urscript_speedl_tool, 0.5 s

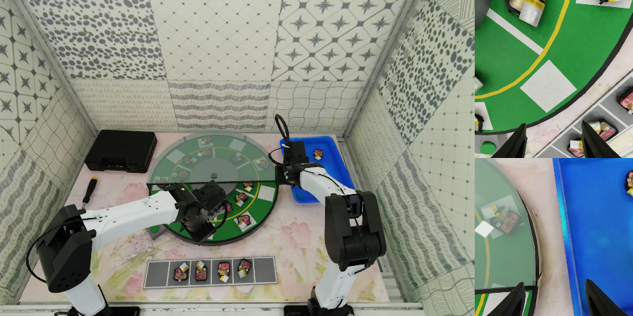R 195 784 558, 1 83 56, 100 -2 0, 61. L -107 785 343, 5 99 15, 66 8 -75, 55. Camera 874, 1 77 63, 100 -1 0

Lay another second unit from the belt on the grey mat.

speedl(in_tool([0.072, 0.090, 0.072, -0.15, 0.06, 0.23]), a=5) # right
rq_move(84) # right
speedl(in_tool([0.058, -0.032, 0.002, -0.11, -0.01, 0.65]), a=5) # left
rq_move(102) # left
